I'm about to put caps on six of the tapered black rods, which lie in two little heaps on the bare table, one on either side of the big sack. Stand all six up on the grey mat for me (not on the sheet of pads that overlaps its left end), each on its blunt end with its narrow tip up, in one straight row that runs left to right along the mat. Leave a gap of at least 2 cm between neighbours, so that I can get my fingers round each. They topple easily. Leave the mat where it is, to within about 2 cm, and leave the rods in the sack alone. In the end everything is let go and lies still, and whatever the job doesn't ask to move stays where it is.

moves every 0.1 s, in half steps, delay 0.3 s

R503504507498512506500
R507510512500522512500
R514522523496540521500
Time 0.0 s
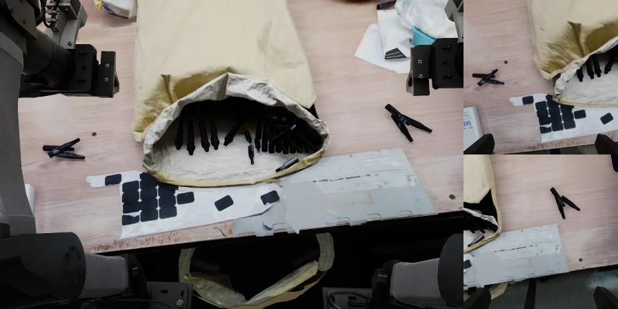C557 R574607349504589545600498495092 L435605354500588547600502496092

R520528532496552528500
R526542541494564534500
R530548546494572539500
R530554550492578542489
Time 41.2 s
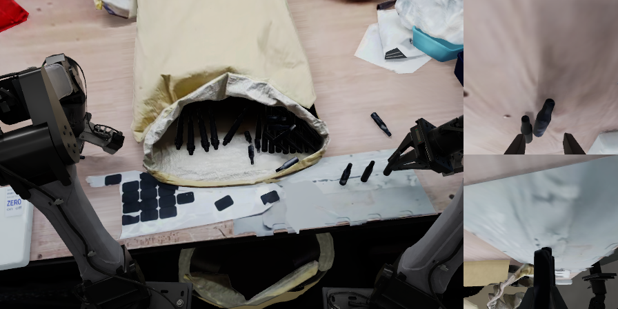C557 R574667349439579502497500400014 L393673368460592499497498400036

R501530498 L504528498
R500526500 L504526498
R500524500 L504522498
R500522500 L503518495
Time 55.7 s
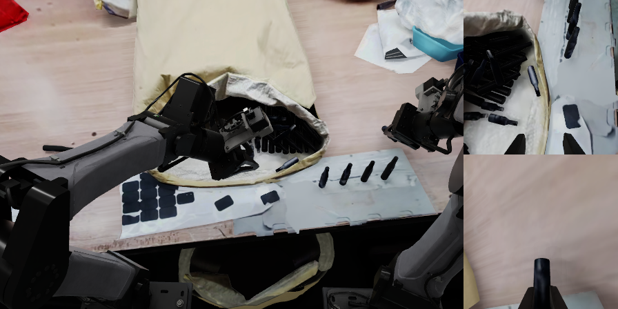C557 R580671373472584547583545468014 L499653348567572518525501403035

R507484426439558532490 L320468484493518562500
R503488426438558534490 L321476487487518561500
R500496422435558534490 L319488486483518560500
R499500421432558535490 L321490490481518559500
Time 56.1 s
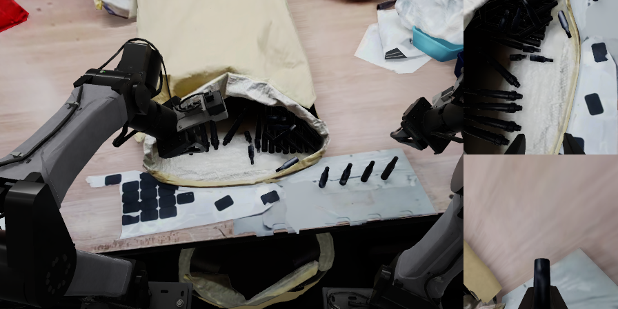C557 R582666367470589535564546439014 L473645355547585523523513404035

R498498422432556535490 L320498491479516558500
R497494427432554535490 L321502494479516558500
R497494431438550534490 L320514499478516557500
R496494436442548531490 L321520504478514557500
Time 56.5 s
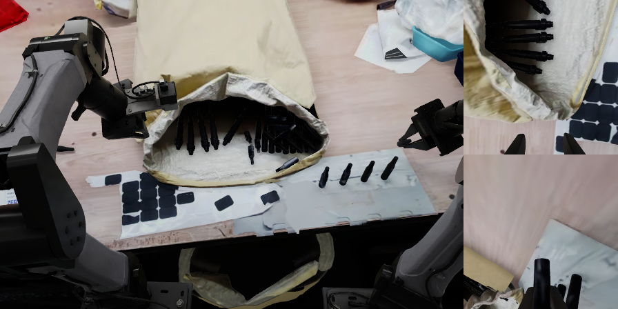C557 R583664361463590522539536415014 L444643361523595523519519404035

R495498445448540529490 L323528510476512556500
R493500452455536526490 L320532517479510558500
R492502461462528523490 L333536523479508558500
R491502466468524520490 L346538525479506555500
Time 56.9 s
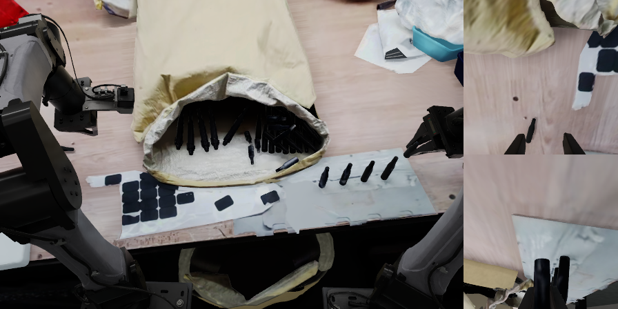C557 R586664356455589510514518403014 L415647366498598517513517402035

R492500471475516517490 L377540525478504550500
R495500475481510514490 L398540522478500545500
R492496476484508514490 L431538515478500538500
R488494474485506512490 L456534510479498532500
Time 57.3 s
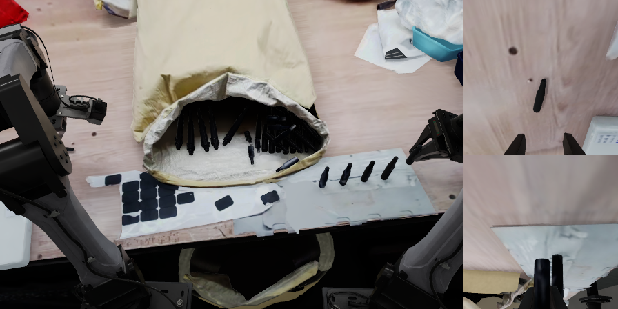C557 R587666354451587505502507400014 L391656371476597510509513401035

R486492474485506512490 L484526499480502520500
R486492474485506512490 L504520493480504509500
R486492474485506512490 L513508491482504505500
R486492474486506510490 L512500489485504505500
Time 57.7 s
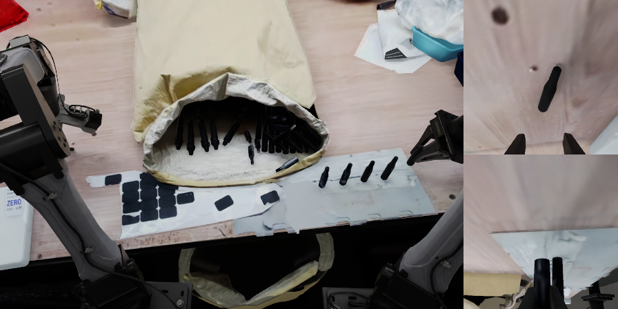C557 R588667354450586504501506400014 L381666375463593503509507401035

R488492478487506509490 L508494488485502505500
R490494482490504508490 L504492486487502506500
R491496487494502506490 L504492486487502506500
R495498492 L504492486487502506500
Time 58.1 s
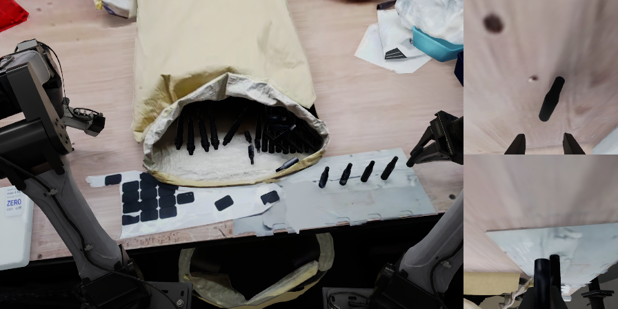C557 R587666353448585503500503400014 L382669375462592501508505400035

L506492487488502504500
L507494485489502502500
L506500483489500498500
L504502486492500497500
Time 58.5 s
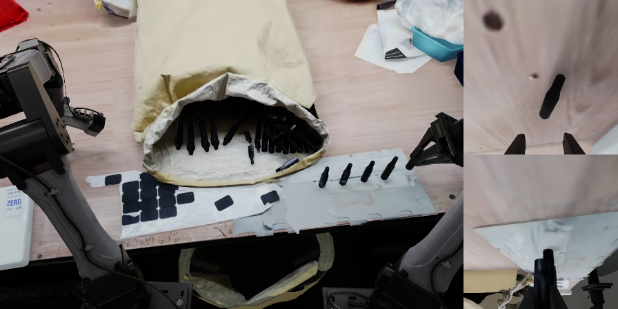C557 R586665351446584501498500400014 L382668376460592501508504400035

L503502492
L500502496
hold
hold
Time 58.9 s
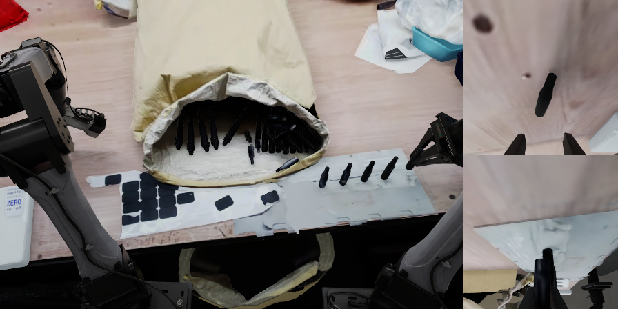C557 R586665351446584501498500400014 L382668374459591497507500400035

hold
R500518500 L493518500
R501530498 L488532500
R501532498 L487534501
R503532502 L489540502
R506528506 L491540499501498498500
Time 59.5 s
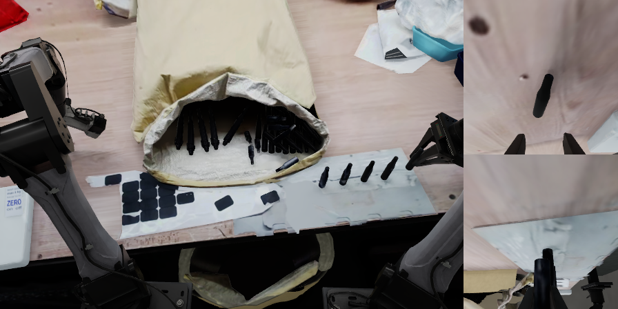C557 R586666351445584500498499400014 L382668374460591496507499400035

R505524508505498496490 L491536499
R506522506505498496490 L491534496
R506522506 L491532496
R504520505 L492530495
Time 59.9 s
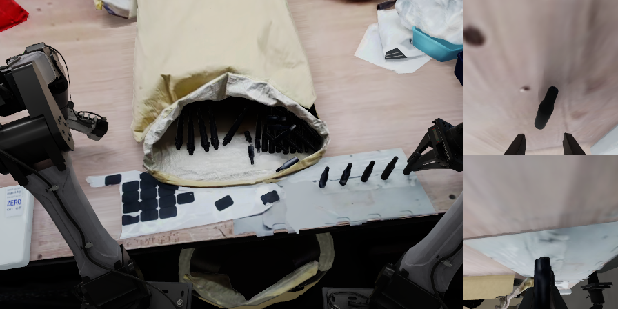C557 R586669350444583499498498400014 L382672374460592496507498400035

R504520505 L493530496
R504520505 L493530496
R504518505 L493528496
R502516504 L493526496
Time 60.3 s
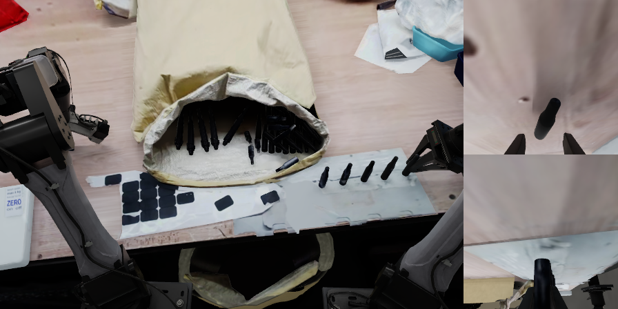C557 R586671350445583500498498400014 L382675375460592495507498400035

R502512504 L493522496
R502512504 L493520496
R502512504 L493518496
R502512504 L494516494
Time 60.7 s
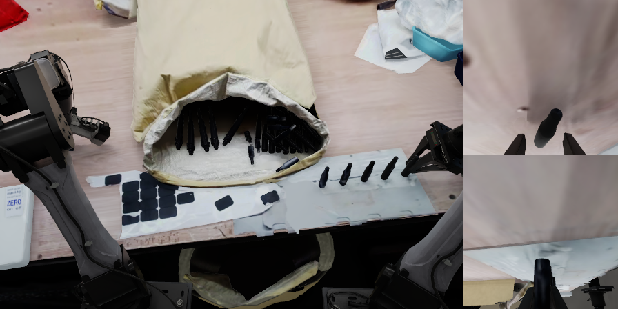C557 R586672350445583500498498400014 L382677375460592496507498400035

R502508504 L494516494
R502506504 L494516494
R503504502 L496514495
L498508499
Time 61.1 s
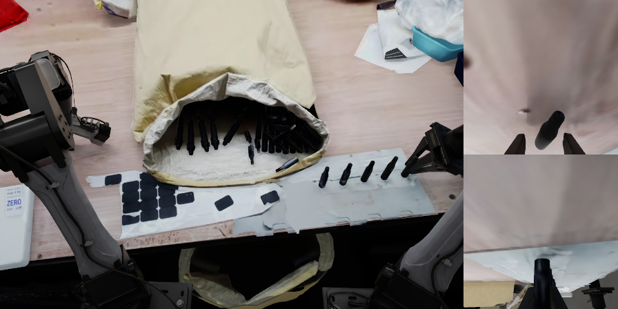C557 R586672350445584500498499400014 L382677375460591496507498400035

L501504503
hold
hold
hold
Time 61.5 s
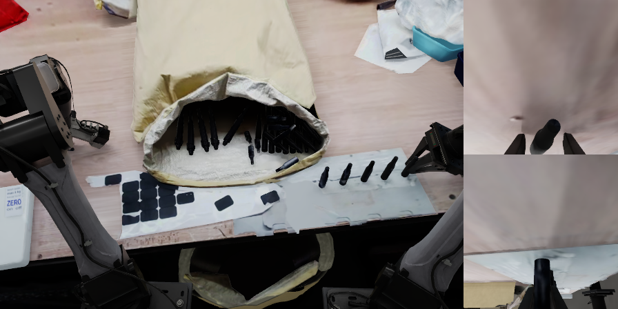C557 R586673351446584501498500400014 L381679374460591495508499400035

hold
hold
hold
R500502500500500500523 L501500498500502500470
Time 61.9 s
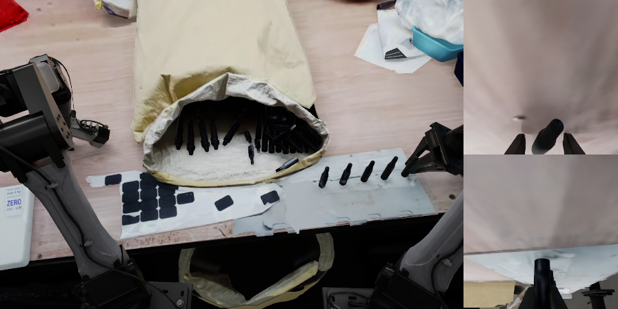C557 R586673351446584501498500400014 L381679374460592496508499400035

R500502500500500500523 L501500498500502500471
R500500500500500500517 L501500498500500500486
R499494497 L500498500500500500493
R499492497 L501498498500500500493
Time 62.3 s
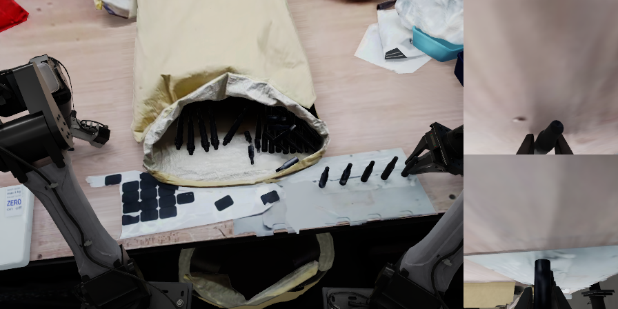C557 R586673351446584501498500400027 L381679374460592496508499400017

R499492497 L500498500500500500493
R499494497
R499494497
R499494497
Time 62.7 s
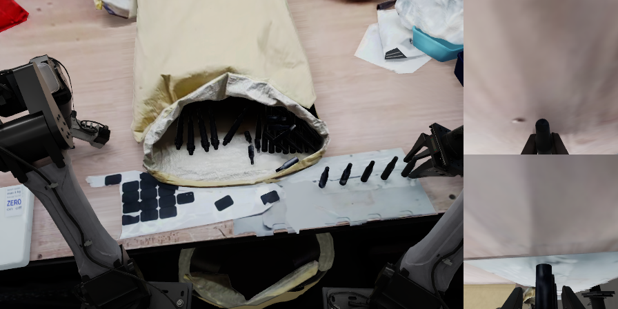C557 R586674351446584501498500400036 L381679374460592496507499400014

R499494497
R498484492496498502500 L503492495
R499472487495498504500 L506484490496500500490
R504456486492498505500 L509466487495500497490
R511442486495498504500 L513448484493498496490
R521424490 L529420473508490484490
R523412486494496501500 L543394470527480477490
R541420507514490478500 L564370456540468475490
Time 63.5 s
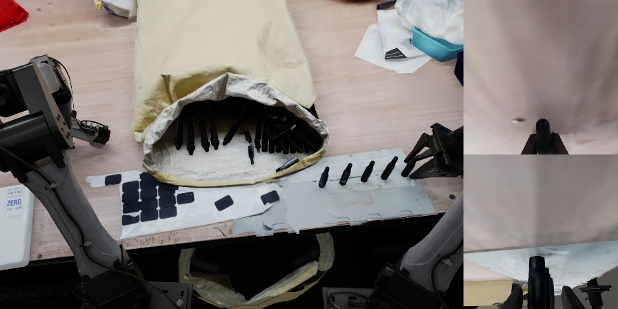C557 R586671350444583499499498400036 L381679373461592495507498400014

R554434523533482457500 L584366435542458475490
R555440528545476441500 L611386424537454472490
R561436539556472431500 L628406423536452471490
R561432542559470426500 L642426427532454473490
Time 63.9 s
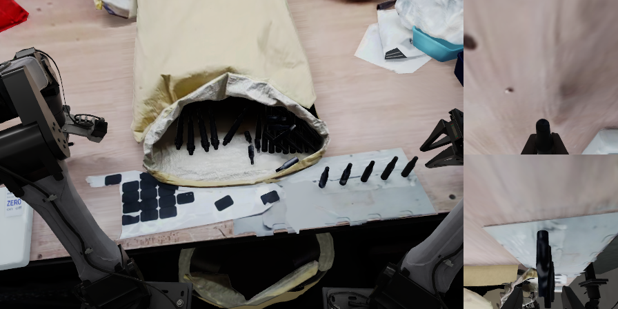C557 R591661351446584501500501400036 L387668368470595501515506401014

R561432546559470424500 L654434438532456473490
R559430550560470422500 L659446448533458474490
R554422553560468422500 L657456451534456472490
R547420552558470425500 L655466459536454471490
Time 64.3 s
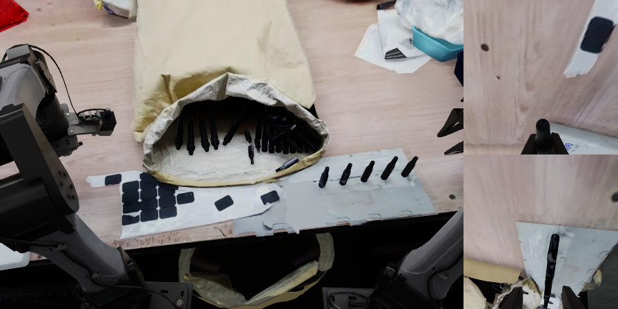C557 R597652353470594518515523404036 L404654355479597512536519409014

R546418551554472430500 L653472465538452467490
R537426545547478438500 L653478480540454464490
R532430542543482444500 L653480491543456459490
R527440536536486454500 L655476510547458452490
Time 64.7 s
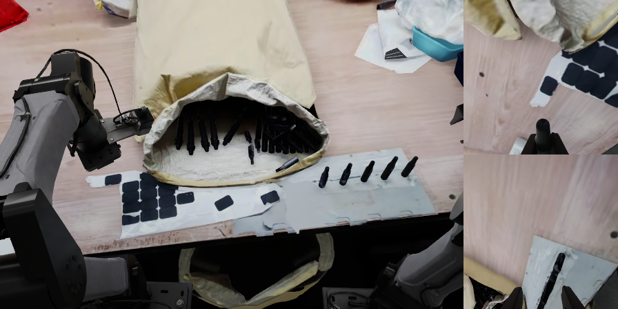C557 R601643354494593537536537414036 L430649348487596525551528419014

R523446531532488461500 L657470525552458448490
R517456525524492470500 L666462538557460441490
R511464519519496479500 L674454548559460434490
R513466520516498482500 L680446554560462425490
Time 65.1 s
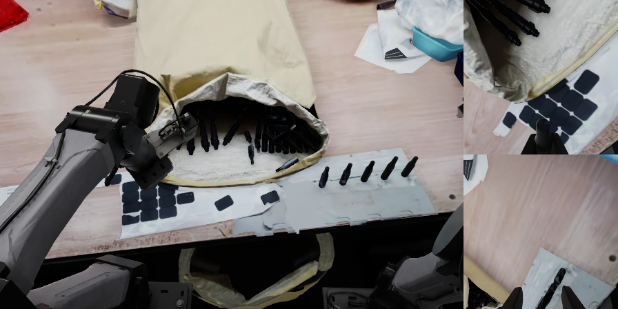C557 R602638355506587549550540423036 L456651342501593537563528428014

R514468523516498482500 L686436558562464419490
R515468524516498482500 L686436555558466414490
R515468524516500482500 L686434548556466410490
R517464525516500482500 L671434541553468410490
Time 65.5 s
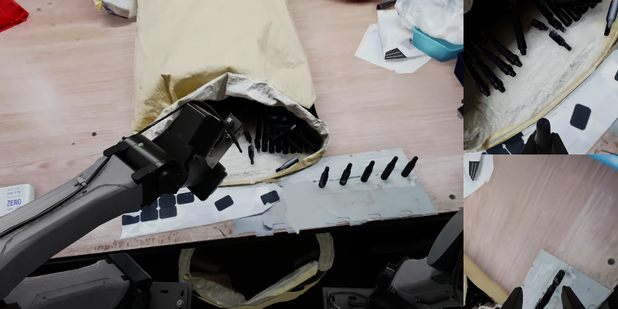C557 R601638354507586551553540425036 L483652342518582554574524437014

R517464525518500483500 L661432535549470413490
R517466525517500485500 L631442529543474423490
R515474521513500487500 L609450523537478431490
R512486518508500491500 L580462516530480443490
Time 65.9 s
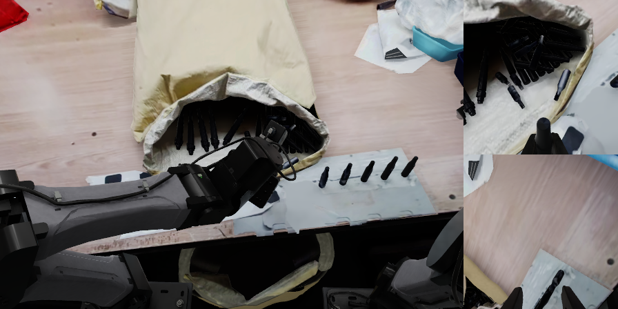C557 R601637355508585551554539425036 L509655343534564568583514445014

R509492513506500494500 L562472511526484452490
R506496506 L544478509519486463490
L532484506517488470490
L521488501510490480490
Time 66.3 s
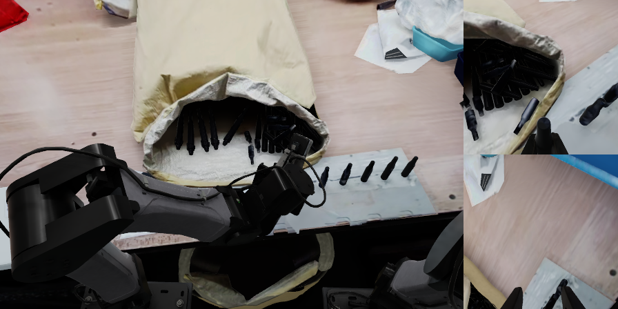C557 R603634357513582556556540428036 L524660344541549577587505450014

L513496499506494490490
L510486499506494490490
L511478502506494487490
L511472502507494485490
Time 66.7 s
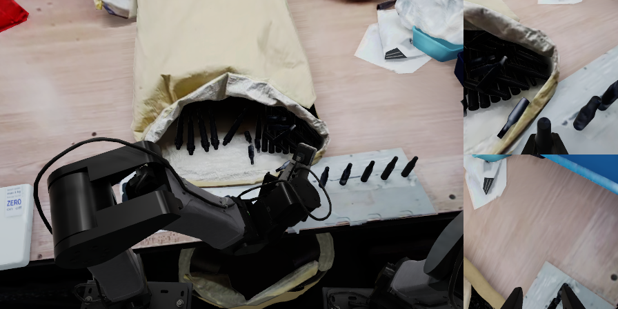C557 R603633358514581557557541428036 L526665344541546579588504452014

L512472503507494485490
L512470503507494485490
L512470503507494485490
L509472504507494485490
L508476505506494487490
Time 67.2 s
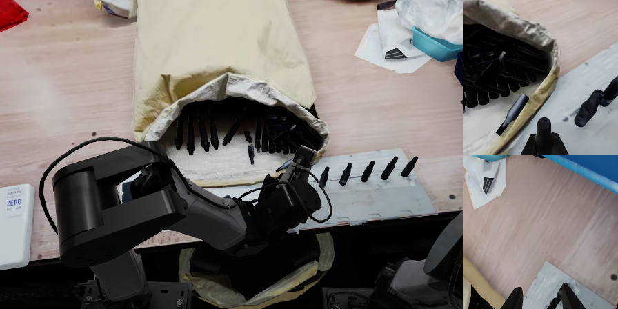C557 R603634358514581557557541428036 L526666343541547578588505452014

L507482504504496491490
L505488503
L503494502
L504496500
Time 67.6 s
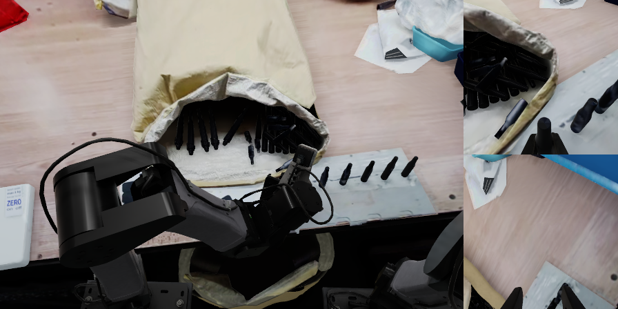C557 R603633358514581557557541428036 L527664344541543580589501454014

L503498499
hold
hold
hold
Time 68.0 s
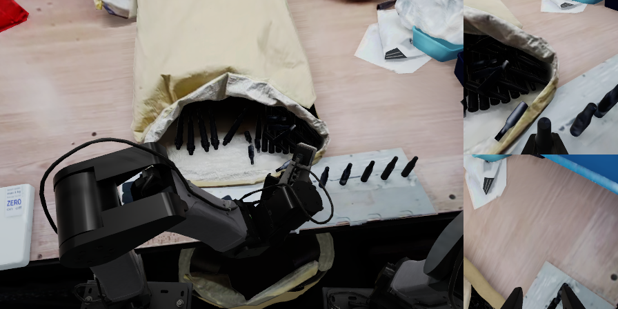C557 R603633358514581557557541428036 L527663344541542581589500455014

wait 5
L503508499503502499490
L506518499
L504526498506502499490
L499526497
L494524498
L488524500506500502490
L487528499505498503490
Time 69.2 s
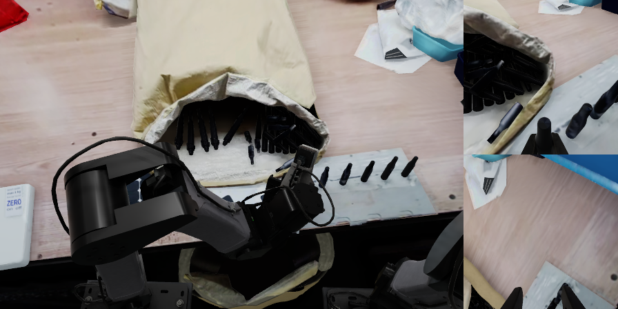C557 R603633358514581557557541428036 L529665344543540581589499454014

L483532496505498508490
L485526497503500507490
L484524499503500507490
L482528498502500508490
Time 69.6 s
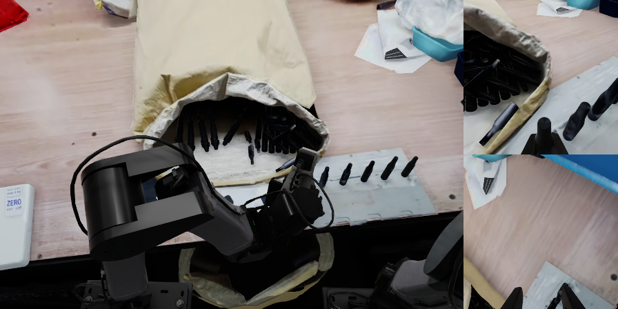C557 R603633358514581557557541428036 L530666344544538582589497454014

L481526500501500510490
L481524500501500510490
L481522500501500510490
L479522499501500510490
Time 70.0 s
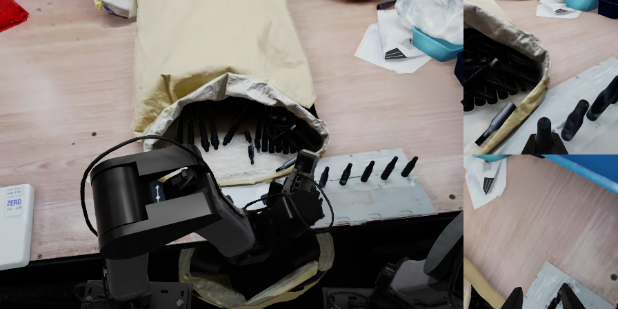C557 R603633358514581557557541428036 L531667344544536582589496454014

L479524499501500510490
L484520499501498510490
L490512501
L493504503
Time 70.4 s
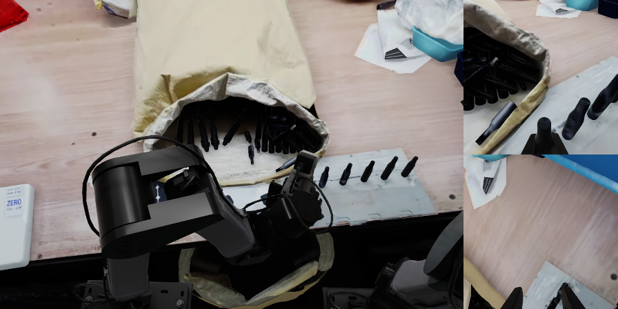C557 R603634358514581557557541428036 L530668344544536582589497454014

L496504502
L497502501
hold
L497504501
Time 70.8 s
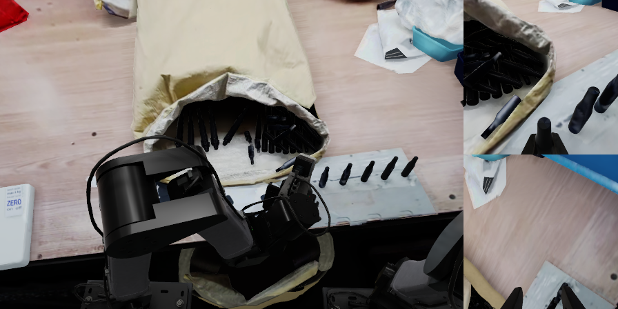C557 R603634358514581557557541428036 L529669343543537582589500454014

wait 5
L498502499499500502523
L498502499499500502523
L498502499499500502518
hold
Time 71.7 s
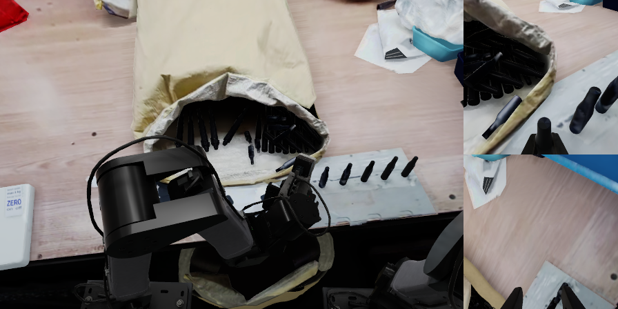C557 R603634358514581557557541428036 L529669344542537583589500454016

hold
hold
hold
hold
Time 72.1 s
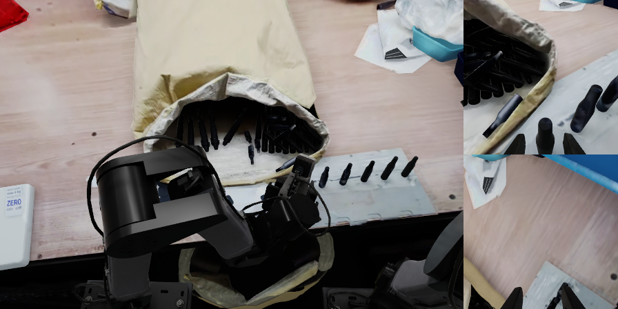C557 R603634358514581557557541428036 L528670344542538583589501454036

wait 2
L494494494
L486492489499498502500
L477484480498496503500
L475470472499494502500
L473446461503494499500
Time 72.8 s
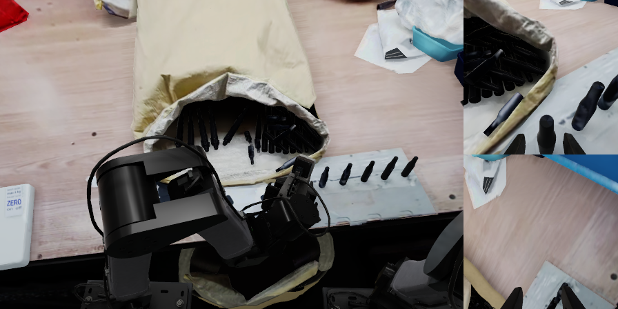C557 R603634358514581557557541428036 L527671343541539582589502455036

L465438454504494500500
L466434457
L470436462501498503500
L478442472
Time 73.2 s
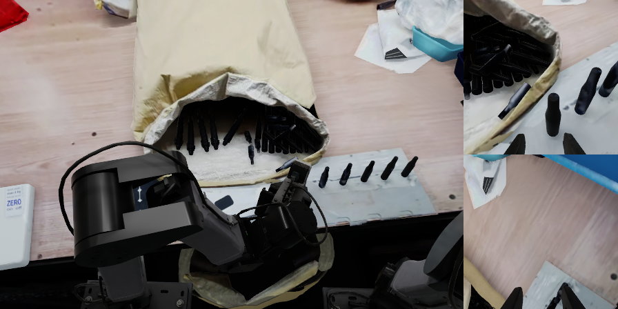C557 R603634358514581557557541428036 L524668338539540583589505455036

L485446476496500502500
L496448483497500498500
L508440488498500492500
L517440492500500486500
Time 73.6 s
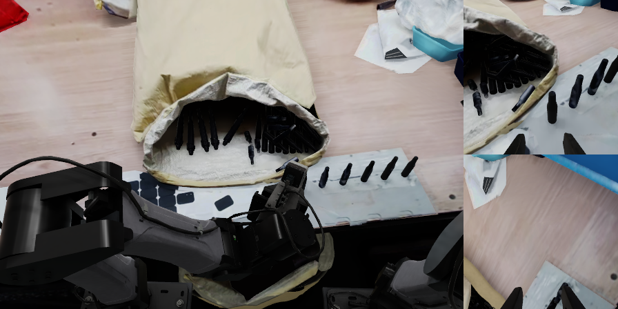C557 R603634358514581557557541428036 L520658332539540583589506455036

L519440493502500482500
L517450496503500485500
L516456498503500485500
L516460498501500487500
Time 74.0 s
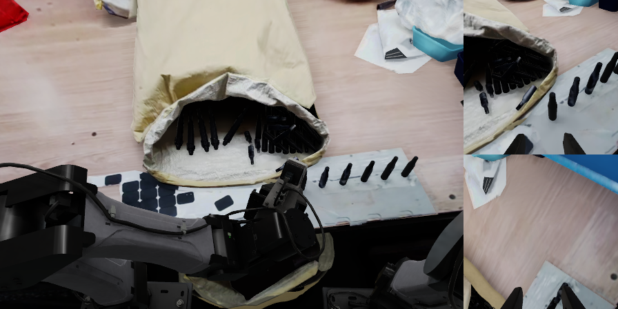C557 R603634358514581557557541428036 L519654331540541582589506454036

L516462498501500487500
L516462498501500487500
L516460498501500487500
L514464497501500487500
L508478498501500491500
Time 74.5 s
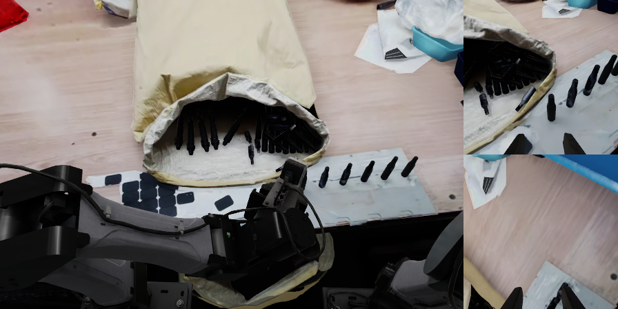C557 R603634358514581557557541428036 L520652331540541582589505454036

L503494499
hold
hold
hold
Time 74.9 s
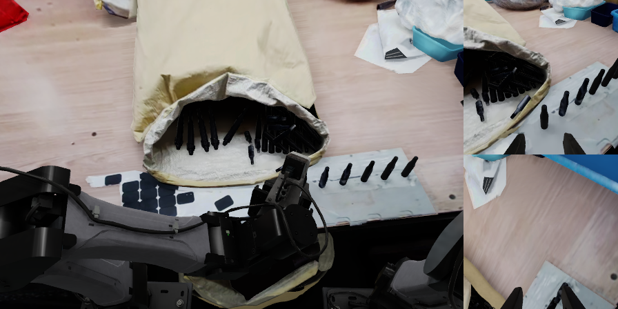C557 R603634358514581557557541428036 L522648330543538582589500454036

hold
hold
hold
hold
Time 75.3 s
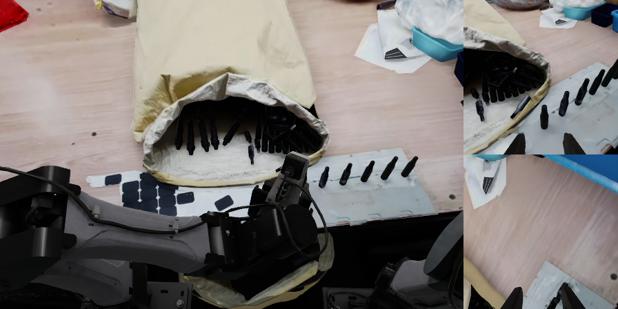C557 R603634358514581557557541428036 L521648330543538582589500454036

hold
hold
hold
hold
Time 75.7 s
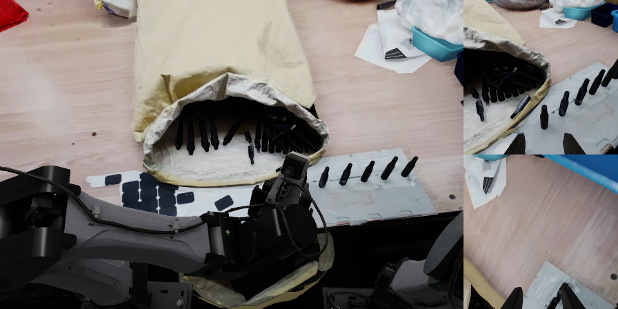C557 R603634358514581557557541428036 L521648330543538582589500454036

hold
hold
hold
hold
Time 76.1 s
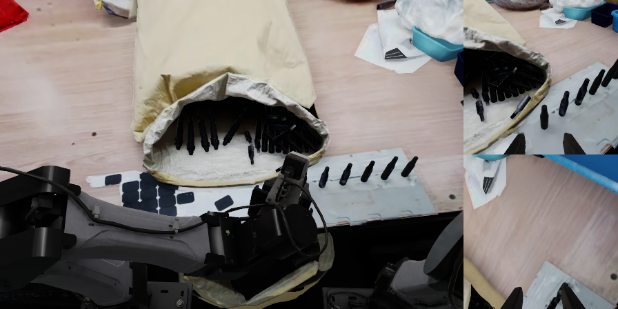C557 R603634358514581557557541428036 L521648330543538582589500454036

done
